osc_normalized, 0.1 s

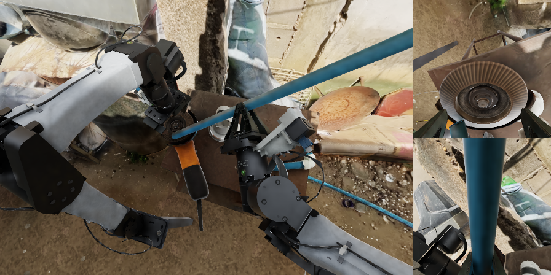R 299 42 279, 94 32 14, 32 -63 -71, 20. L 320 253 118, -2 0 -100, 93 -35 -2, 86. Camera 94 23 615, 35 21 -91, 25 -96 -13

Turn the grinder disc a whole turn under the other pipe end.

[0.000, 0.000, 0.000, 0.000, 0.000, 0.000, 1.00, -0.003, 0.000, -0.023, 0.002, 0.009, -0.002, -0.88]
